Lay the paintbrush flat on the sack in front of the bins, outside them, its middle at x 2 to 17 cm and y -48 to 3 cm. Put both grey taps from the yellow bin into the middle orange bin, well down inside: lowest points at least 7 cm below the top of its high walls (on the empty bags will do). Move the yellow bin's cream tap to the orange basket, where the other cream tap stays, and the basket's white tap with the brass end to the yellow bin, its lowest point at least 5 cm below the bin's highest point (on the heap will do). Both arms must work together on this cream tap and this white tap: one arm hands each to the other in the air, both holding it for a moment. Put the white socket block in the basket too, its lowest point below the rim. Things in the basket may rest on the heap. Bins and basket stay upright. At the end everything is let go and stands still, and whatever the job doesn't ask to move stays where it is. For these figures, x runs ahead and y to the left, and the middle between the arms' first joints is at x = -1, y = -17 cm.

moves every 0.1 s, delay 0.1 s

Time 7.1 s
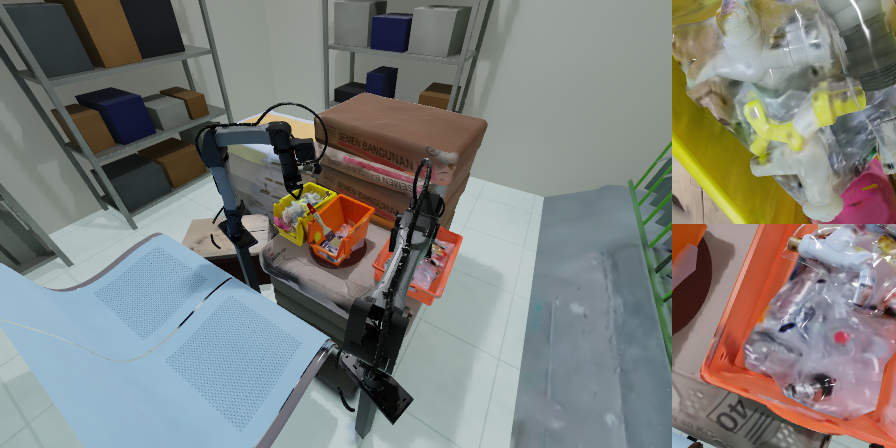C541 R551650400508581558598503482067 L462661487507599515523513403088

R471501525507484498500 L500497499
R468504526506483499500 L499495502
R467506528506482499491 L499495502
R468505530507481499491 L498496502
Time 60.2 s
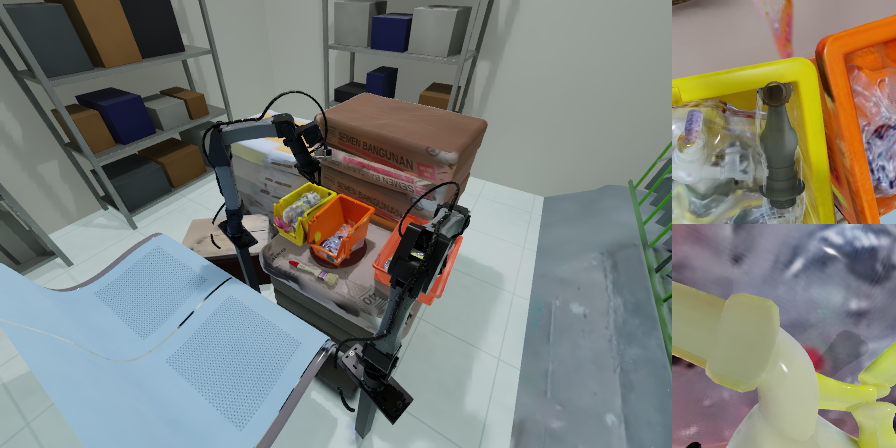C541 R576685409492599514535490593069 L482653490537593495556473422036

R490515492495500507490 L498506510505499504500
R490514492495500507490 L498506510505499504500
R490514493495501508490 L497506510505499504500
R490514493495500508490 L498506510505499504500
R490514493495500508490 L498506510505499504500
R490514493496501507490 L498506510505499504500
R490513493496501507490 L497505510505499504500
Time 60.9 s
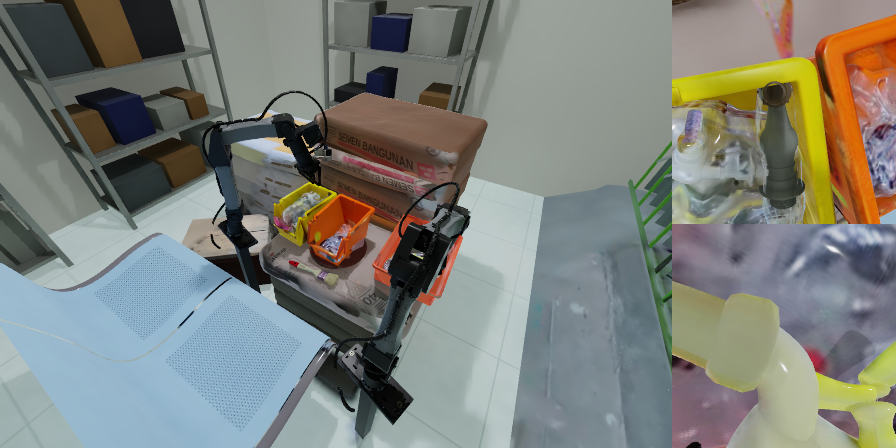C541 R577685409492599513535490593069 L482653490537593495556473422036

R490513493496500507490 L498506510505499504500
R490512492496500507490 L498505509505499504500
R490512492496500507490 L498505508505499504500
R490512492496500507490 L498505508504499504500
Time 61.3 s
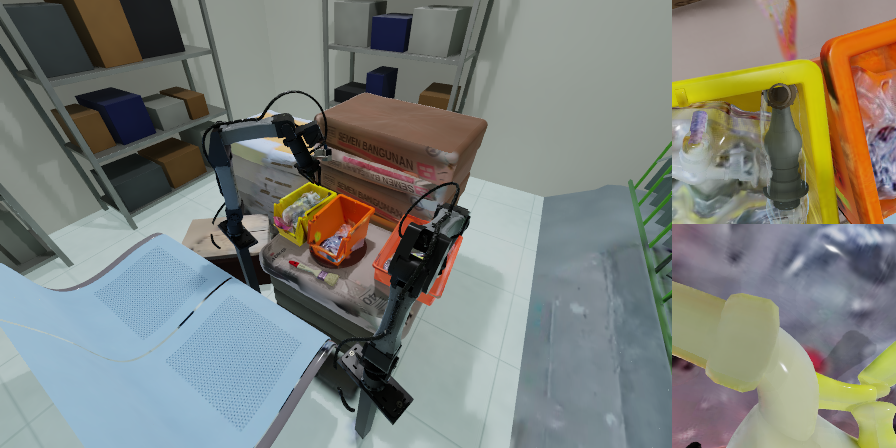C541 R577686409492599513535490593069 L482654491537593497557474422036

R490512492496501507490 L498505507504499504500
R490512492496501507490 L499505507504499504500
R490511493496501507490 L499505507504499503500
R491510495497501507490 L499505506504500503500
